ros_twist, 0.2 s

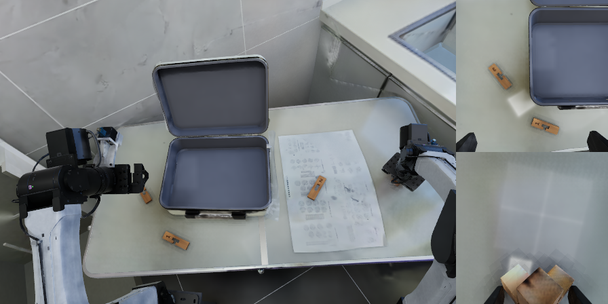R 418 -405 30, 22 -24 -94, -72 -70 1, 55. L 275 358 309, 48 1 -88, 3 -100 1, 95. Camera 18 -3 874, 50 17 -85, 9 -99 -14

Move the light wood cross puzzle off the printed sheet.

right_twist: {linear: {x: 0.000, y: 0.000, z: 0.000}, angular: {x: 0.00, y: 0.00, z: 0.00}}
right_gripper: {position: 0.037}
left_twist: {linear: {x: 0.000, y: 0.000, z: 0.000}, angular: {x: 0.00, y: 0.00, z: 0.00}}
left_gripper: {position: 0.095}
